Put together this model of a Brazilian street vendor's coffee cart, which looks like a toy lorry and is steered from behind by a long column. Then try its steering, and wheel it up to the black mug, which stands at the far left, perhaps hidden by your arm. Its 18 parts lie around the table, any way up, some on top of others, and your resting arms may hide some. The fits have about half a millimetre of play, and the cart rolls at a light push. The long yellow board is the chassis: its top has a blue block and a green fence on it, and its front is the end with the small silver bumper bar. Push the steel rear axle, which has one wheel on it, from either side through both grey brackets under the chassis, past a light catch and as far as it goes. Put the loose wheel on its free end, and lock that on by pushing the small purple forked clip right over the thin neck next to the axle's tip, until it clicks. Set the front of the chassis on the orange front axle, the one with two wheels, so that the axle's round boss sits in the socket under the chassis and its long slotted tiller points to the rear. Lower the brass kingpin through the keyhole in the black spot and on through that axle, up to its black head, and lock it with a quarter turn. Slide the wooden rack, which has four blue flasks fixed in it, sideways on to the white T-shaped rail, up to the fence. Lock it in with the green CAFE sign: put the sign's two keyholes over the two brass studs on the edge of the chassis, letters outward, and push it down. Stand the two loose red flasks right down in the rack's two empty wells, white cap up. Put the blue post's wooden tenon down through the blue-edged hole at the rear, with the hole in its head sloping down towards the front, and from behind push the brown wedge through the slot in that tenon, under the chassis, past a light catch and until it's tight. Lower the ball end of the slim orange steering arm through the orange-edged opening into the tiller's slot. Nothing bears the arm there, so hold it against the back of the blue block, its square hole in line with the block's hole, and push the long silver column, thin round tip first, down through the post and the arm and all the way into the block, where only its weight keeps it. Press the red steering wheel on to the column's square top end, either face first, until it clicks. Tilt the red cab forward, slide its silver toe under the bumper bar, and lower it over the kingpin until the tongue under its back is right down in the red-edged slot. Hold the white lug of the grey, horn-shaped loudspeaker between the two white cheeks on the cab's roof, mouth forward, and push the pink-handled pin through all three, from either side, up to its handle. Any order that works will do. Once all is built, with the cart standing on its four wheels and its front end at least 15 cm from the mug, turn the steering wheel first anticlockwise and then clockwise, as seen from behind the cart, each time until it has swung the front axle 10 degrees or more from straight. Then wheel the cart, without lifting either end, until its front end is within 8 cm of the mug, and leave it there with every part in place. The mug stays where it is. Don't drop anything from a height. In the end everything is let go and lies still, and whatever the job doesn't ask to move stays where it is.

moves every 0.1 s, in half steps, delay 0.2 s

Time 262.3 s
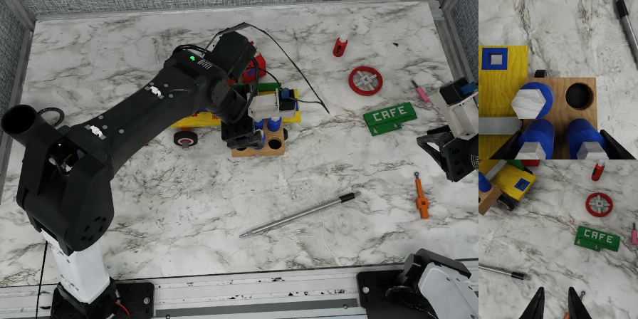C568 R578646320464575556584500554023 L507668336550587503505501400068

L493508505
L492508503
L491506500
L490504497
L490502497
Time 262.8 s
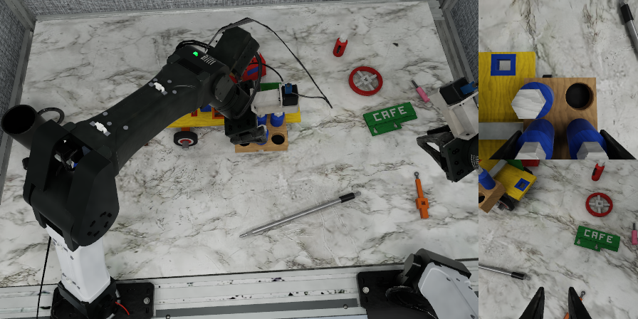C568 R578646320464575556584500554023 L508668338550587503505501400068

L490502497
L490502497
L492502498
L494502499
hold
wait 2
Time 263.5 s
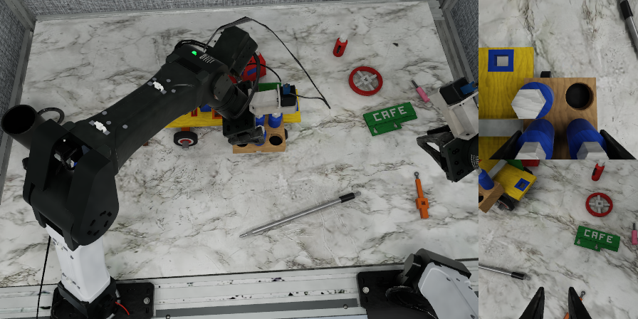C568 R578646320464575556584500554023 L507669337549587503504500400068

hold
L500500500
L499500502
L498502504
L496502503498502499490
L498502504
L500502504
L499502506
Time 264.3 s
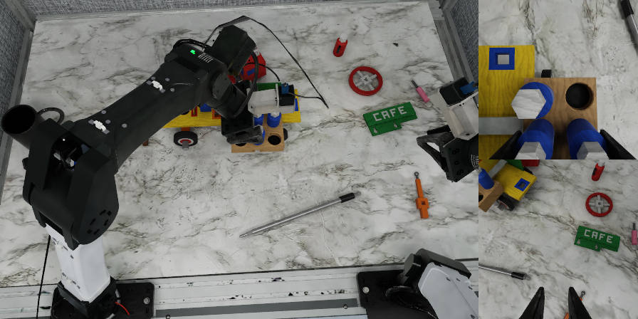C568 R578646320464575556584500554023 L506669338549587502504500400068

L499502506
L499502506
L500500504
L500502504
L500502504
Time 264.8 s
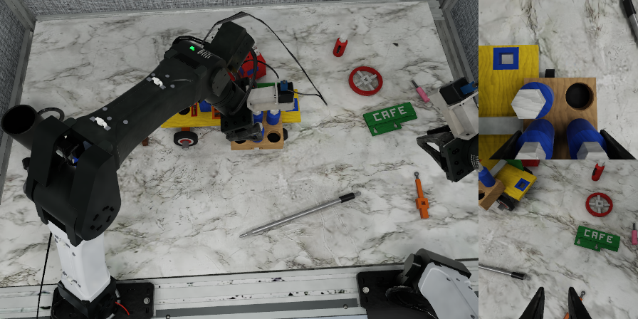C568 R578646320464575556584500554023 L506669339549587502503500400068

L501500507
L501502507
L500502504
hold
hold
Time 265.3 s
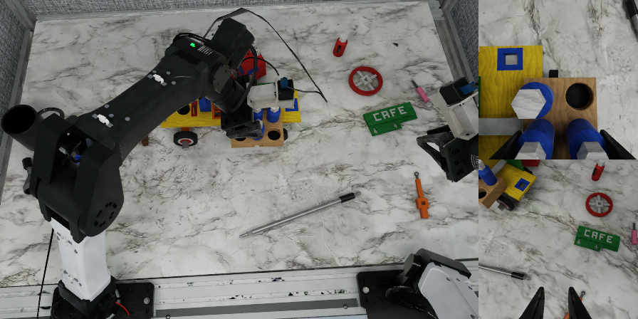C568 R578646320464575556584500554023 L506669341549587502503500400068

hold
L500500504
L499500511
L500500513
L499500515
L500500513
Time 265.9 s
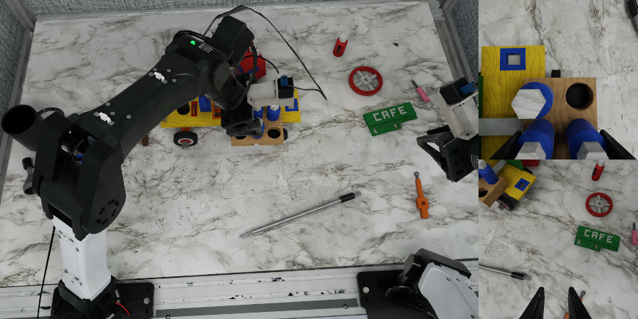C568 R578646320464575556584500554023 L506669342549587502504500400068

L500500513
L500500513
L500500513
L499500511
L499500511
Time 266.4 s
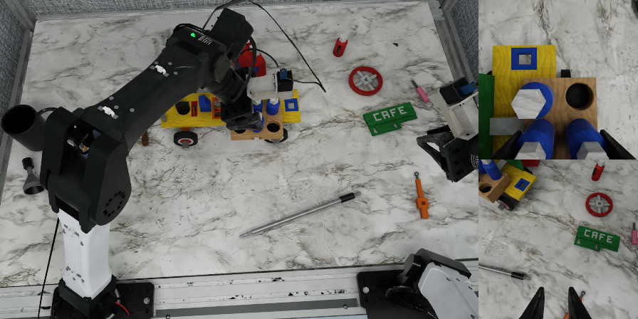C568 R578646320464575556584500554023 L506669346549587502504500400068

L499500511
L501500512
L501500512
L500500513
L499500511
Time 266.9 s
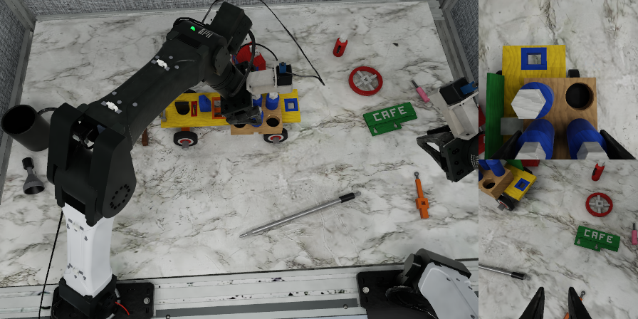C568 R578646320464575556584500554023 L506669349549587502504500400068

L499500511
L499500511
L501500512
L501500512
L501500512
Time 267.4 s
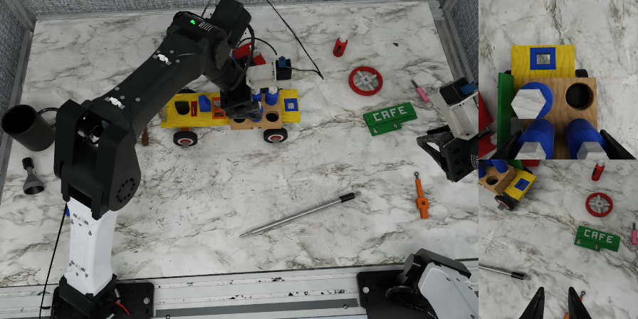C568 R578646320464575556584500554023 L506669352549587502504500400068

L500500509
L499500511
L498500513
L501500512
L501500512
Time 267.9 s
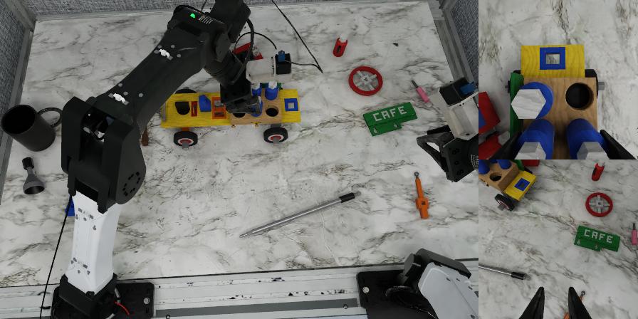C568 R578646320464575556584500554023 L506669355549587502504500400068

L499500511
L500500509
L501502507
L499502506
L499502506
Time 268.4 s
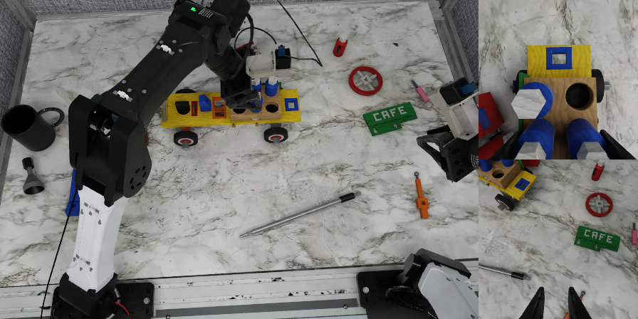C568 R578646320464575556584500554023 L506669357549587501504499400068

L499502506
L499502506
L499502506
L499502506
L499502506
L499502506
L502502505
L502502505
L502502505
L500502504
L500500504
L500500504
L500500504
L500502504
L500502504
L500500504
hold
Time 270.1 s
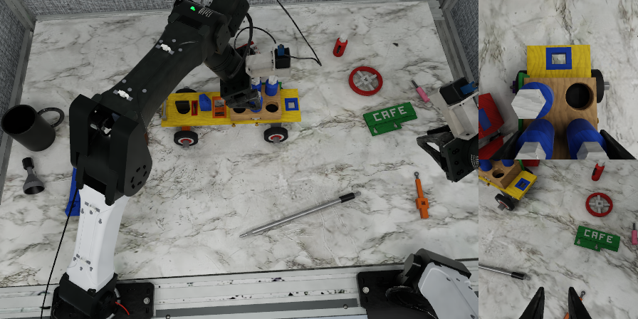C568 R578646320464575556584500554023 L506669357550587500503499400068

hold
hold
L497500501502500501516
L497500501502500501516
L497500501502500501515
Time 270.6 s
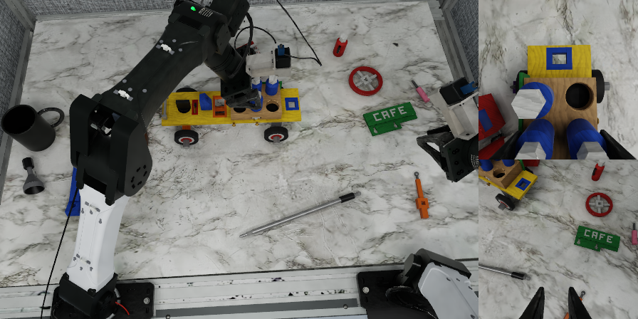C568 R578646320464575556584500554023 L506669358550587501503499400068

L496504489495500502500
L495504488495500502500
L495502488495500502500
L484480488495500502500
L471456486493500501500
L461434485493500501500
L456418485
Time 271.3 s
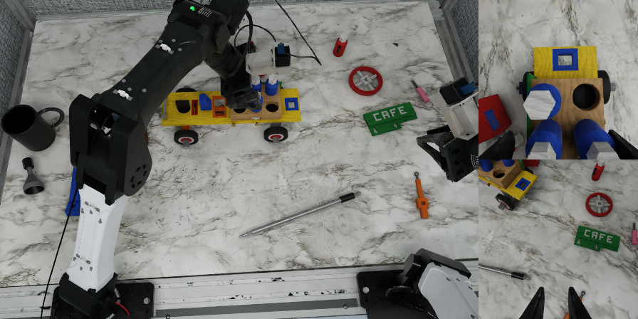C568 R578646320464575556584500554023 L505668359550587503503501400083

L456414485495492497500
L459418480491486496500
L465438480482474496500
L472440484479462494500
L479450489475454492500
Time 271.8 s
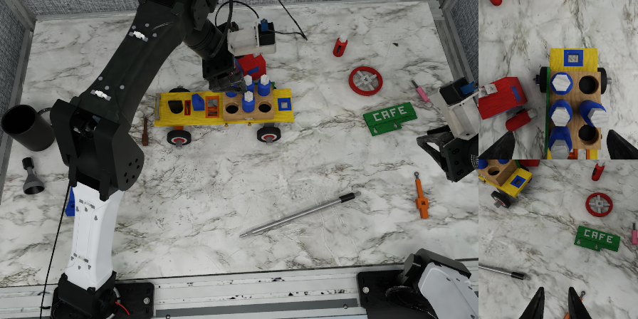C568 R578646320464575556584500554023 L496655362550587507510502400083

L481466493472450493500
L482474496470448492500
L484478501470446492500
L485486504470444492500
L487492507470444492500
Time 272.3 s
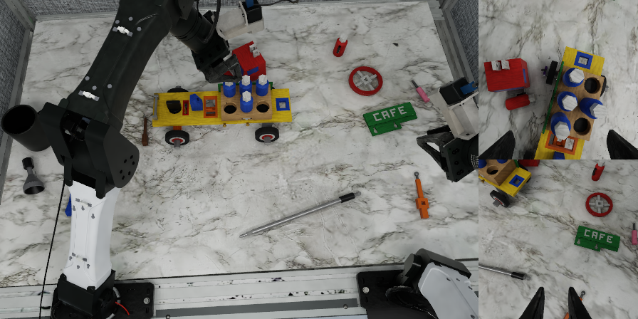C568 R578646320464575556584500554023 L492651365550586511537490408083

L488502510470444494500
L488506514470444492500
L491512518470444492460
L490522520469444491460
L491528522468444493474
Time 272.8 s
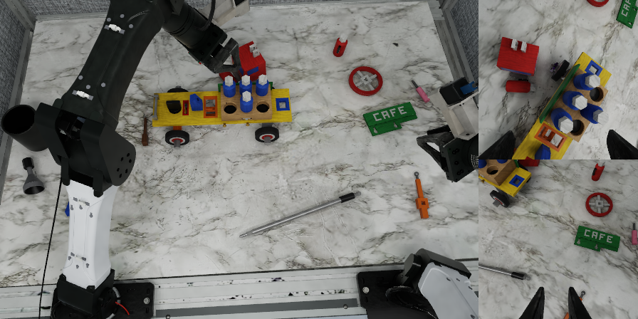C568 R578646320464575556584500554023 L489650368549586515564476427066

L493530523468444493500
L493532523469446491500
L492532521469446491500
L492532521469444491500
L493536523469444491500
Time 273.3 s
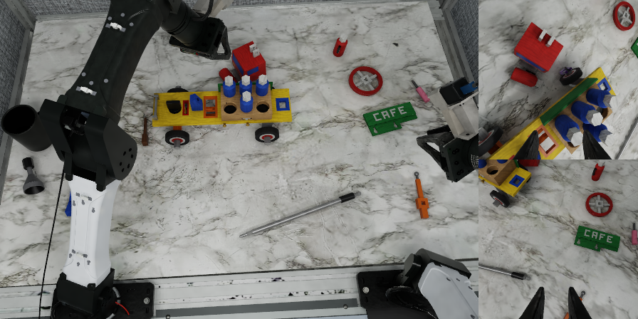C568 R578646320464575556584500554023 L486654373547586517582464456040

L493540523470444492500
L495540524470444492500
L493542523470444492500
L493550523468444493500
L493556523468444493500
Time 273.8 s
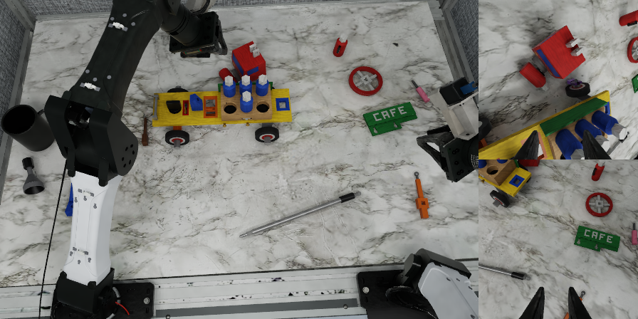C568 R578646320464575556584500554023 L484660378545587519589456490040

L493556523470444492500
L494560521470444492500
L496564522470448492500
L499560515473460496500
L501560507477470497500
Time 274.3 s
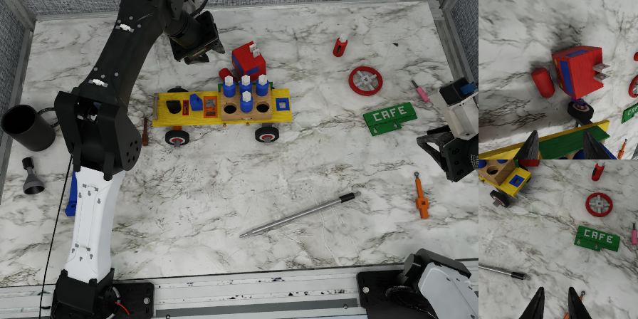C568 R578646320464575556584500554023 L482667383543588520585453522040

L504548502482478500500
L504538497487482500500
L505542498487486500500
L504546496487488500500
L505542494487490500500
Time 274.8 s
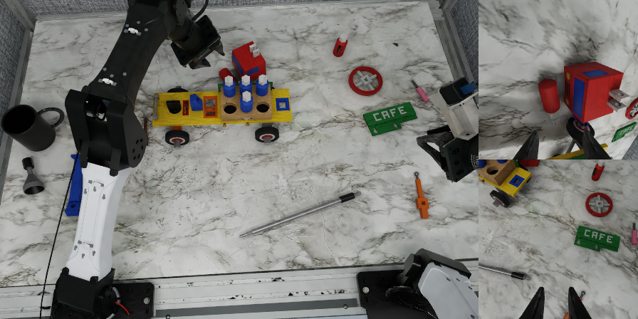C568 R578646320464575556584500554023 L482675386542589520580454539040

L506540492488492501500
L506540492487492503500
L506544492486492502500
L505540489486494502500
L506528487488496501500
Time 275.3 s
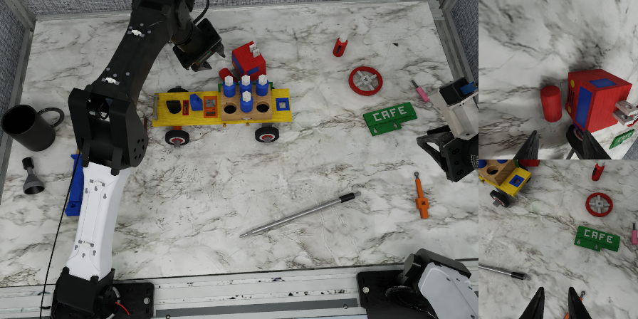C568 R578646320464575556584500554023 L482679387541589520577455544040

L506516487491496500500
L506510487493498501500
L506510487493498501500
L506510487493498501500
L504510487493498501500
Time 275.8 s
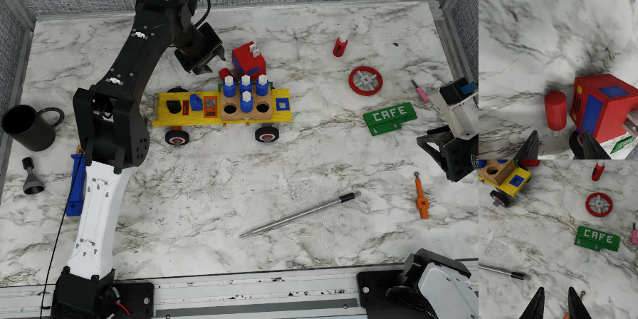C568 R578646320464575556584500554023 L482682387541589518577456547040

L504510488495500502500
L501508489
L500506491
L501504494
L503502495
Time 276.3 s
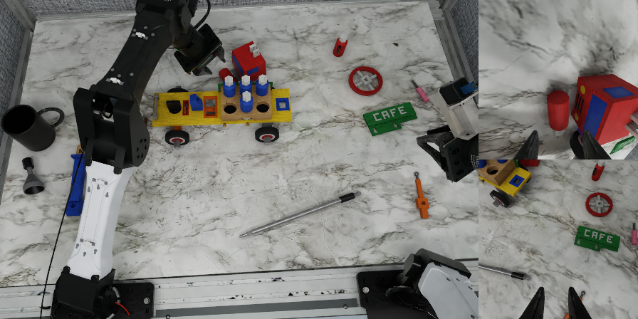C568 R578646320464575556584500554023 L482683386540590517576457548040

L504496497
L504494500
L501490503
L500490504
L498492504
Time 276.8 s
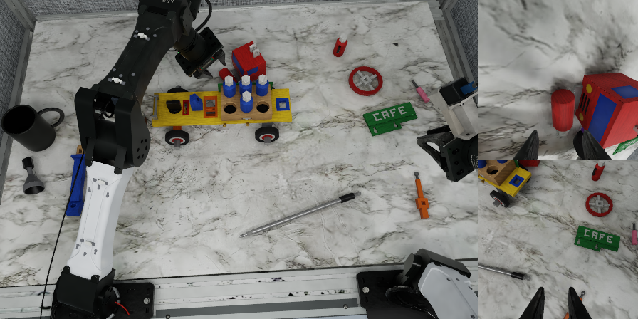C568 R578646320464575556584500554023 L482684385540591515577458549040

L500492504
L500492504
L500492504
L498492504
L498492504
L500492504
L501492503
L501492503
L499496502
L499496502
L507510508505498503500
L513524511509496504500
L513526511509496504500
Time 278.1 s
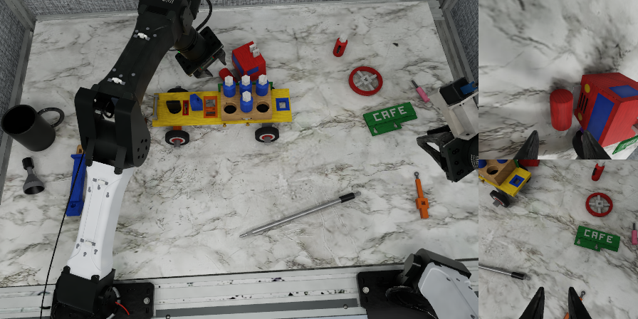C568 R578646320464575556584500554023 L482684386540590516577458548040

L516524508507498504500
L517514515511498501500
L515514514509498500500
L512518508
L510510507
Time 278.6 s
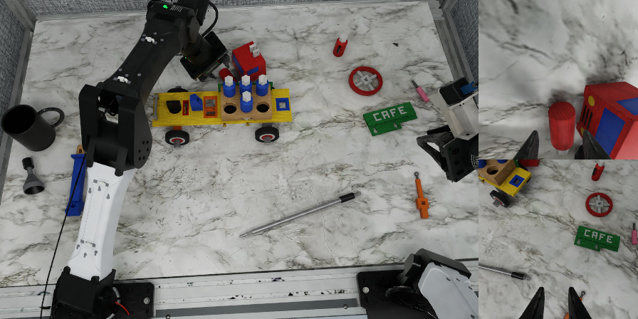C568 R578646320464575556584500554023 L484690387537591520577458548040

L509514504
L511520501
L511528501
L512530499
L510532498
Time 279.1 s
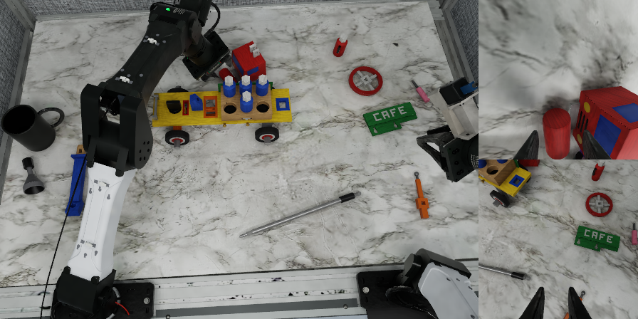C568 R578646320464575556584500554023 L485690389537590523576456548040

L506532496
L504532496
L504532496
L504532496
L503532495
L503530495
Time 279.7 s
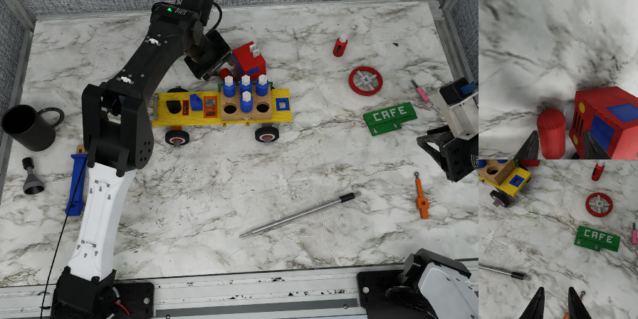C568 R578646320464575556584500554023 L486689389538589524576455547040

L500524496
L499512497
L498504499
hold
L498500499500500500460
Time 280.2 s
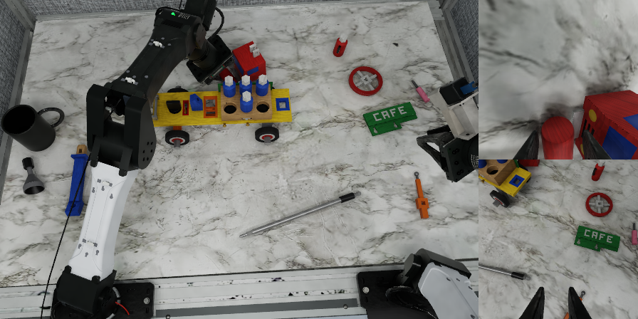C568 R578646320464575556584500554023 L487693389537590522577457548040

L498502499499500502460
L499500497499500502473
L499500497500500500473
L501500498500500500473
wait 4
R495506529496508496510 L490478497
R488514555489516490510 L480456495
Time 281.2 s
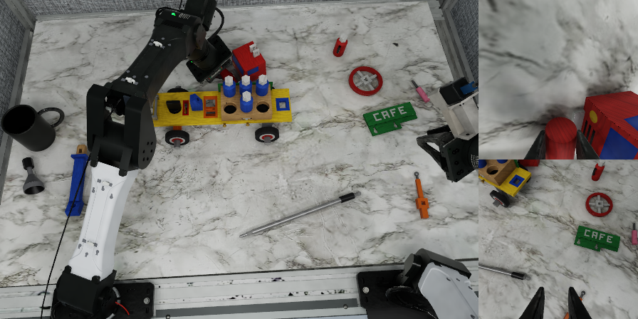C568 R578646320464575556584500554023 L487693389537590522577457548027

R479512579492524489506 L475442492
R482504594497536487500 L473430487
R488494601504542487500 L468416488
R501480579512538490500 L472418497507500499490
R495474578516538495500 L462410510510494498490
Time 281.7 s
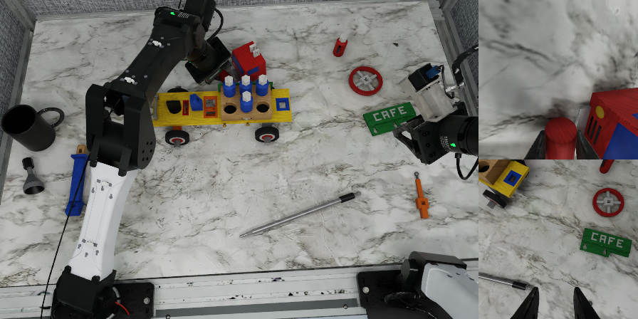C568 R569652330470582550587501550032 L485693386536592518577460550027

R480474577520538496500 L448408519512490499490
R459474587519536498500 L434412521510486503490
R473474572518530500500 L445420520511488501490
R474468570523534503500 L449420522509484496490
R463464564526534506500 L454422520505482489490
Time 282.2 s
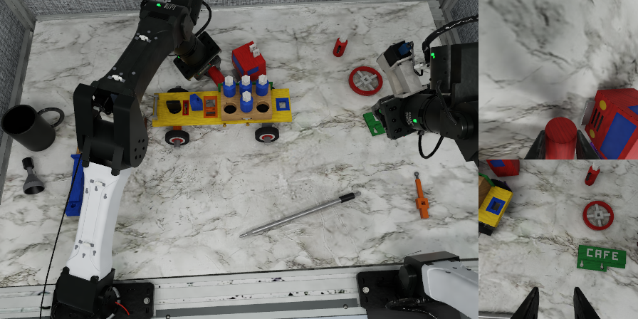C568 R561652341480580556593497537032 L477688387533592519575462554027

R442464572528534507500 L453418523504478484490
R459468560523528507500 L462424522505482485490
R460464558526532511500 L483434512502486479490
R451458554529532514500 L508444497496492471490
R434454556531534518500 L523438494495496464490
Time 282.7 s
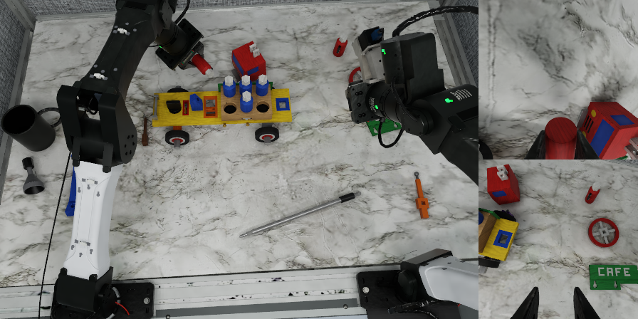C568 R552651348486576564597497525032 L469682391535591523567459562027

R449460548526526515500 L522440495500498469490
R454458544527530518500 L524436496501500467490
R446456540530530521500 L530432495502500465490
R427454539532530525500 L537422494502502461490
R445460535527524522500 L529424496504502469490
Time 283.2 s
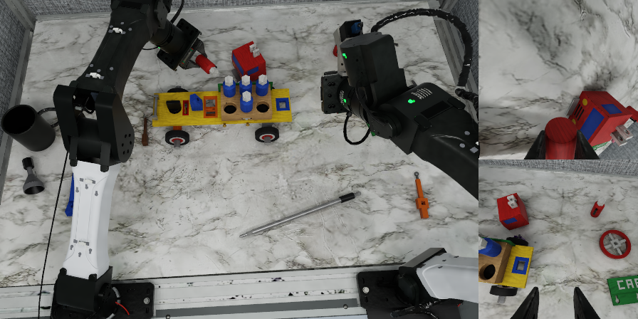C568 R539649353488568572599503514032 L474681389548586518559453566027

R448456532526526524500 L531412495506504465490
R442454527529528528500 L537406489505506462490
R427452526530528530500 L543400486504506460490
R413456517530526535500 L547394481504508455490
R420456516529530537500 L552392477504510455490
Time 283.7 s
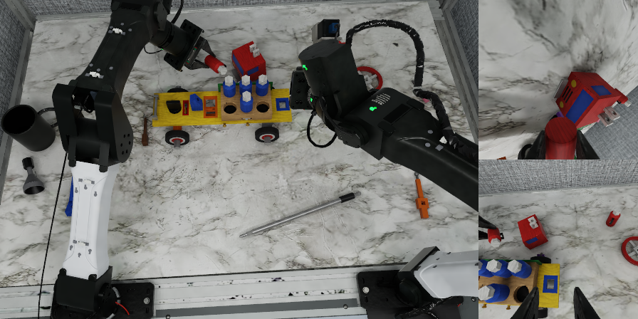C568 R524647354486559580599514507032 L480678386562577513551447568027

R428456514528530538500 L553392475504512455490
R428460518527528540500 L552390472504514455490
R436464522525528539500 L551392469504516455490
R441468524524526537500 L548394466505516458490
R456468521521522530500 L541402471506514465490
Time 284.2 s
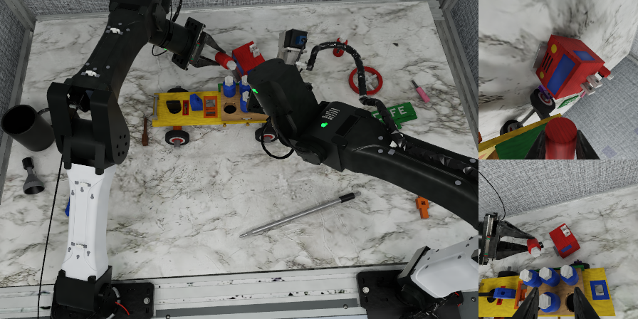C568 R507646354484548586595531500032 L487670383577563508542440568027

R478468518518518522500 L533402474507512468490
R494466517514516516500 L529404477508512470490
R501468516513512511500 L526408475507512472490
R500474513512510508500 L522412478508510475490
R501478512510510507500 L521416477508510475490
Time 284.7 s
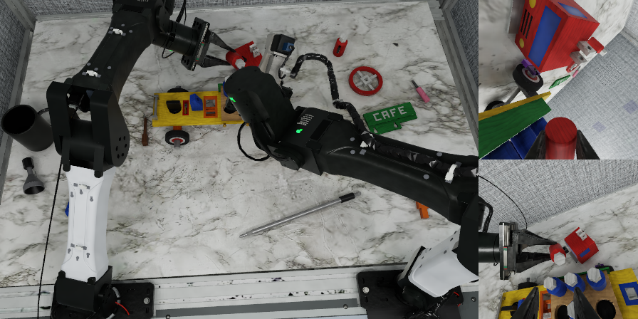C568 R501644355484542589591541497032 L492665379586552502537436568027

R501480512508510506500 L518418478507508477490
R500484509507508504500 L517418479509508478490
R499490506505504503500 L519418480509508478490
R499496502 L515422483510508480490
L512426486511508483490
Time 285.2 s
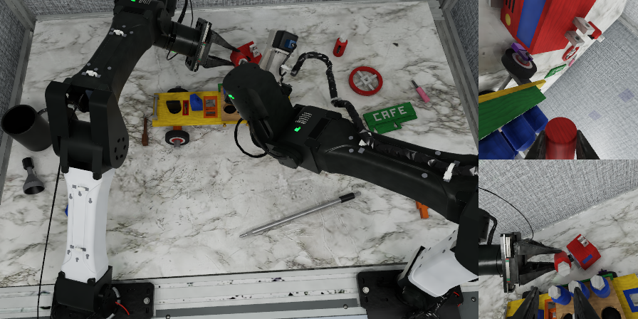C568 R501642357487538591590544495032 L495662376589545499534435568027

L508430488510506485490
R499506497 L507432490511506487490
R499506497 L504434491511504487490
R501506498 L504434491510504489490
R500506500 L504438493510504489490
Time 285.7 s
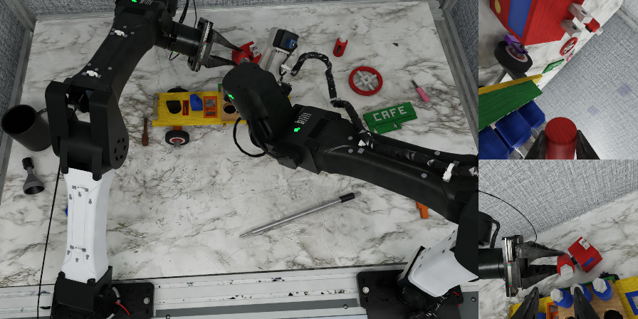C568 R501641357487537592589545495032 L496660375590543498533434568027

R500506500 L503456495508502493490
R500504500 L503478499
L502496501
L501506503
L501508503
